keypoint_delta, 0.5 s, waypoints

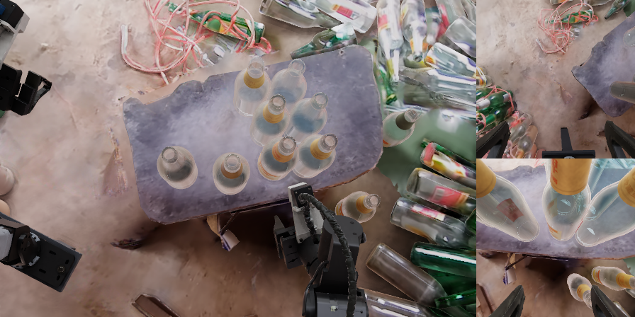R 104 925 83, -23 74 63, 95 4 30, 66. L -345 765 294, 21 89 40, 89 0 -46, 93. Camera 1078, 0 98 20, 100 0 0

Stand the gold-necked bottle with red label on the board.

R599600426483453535490448543 L500500500
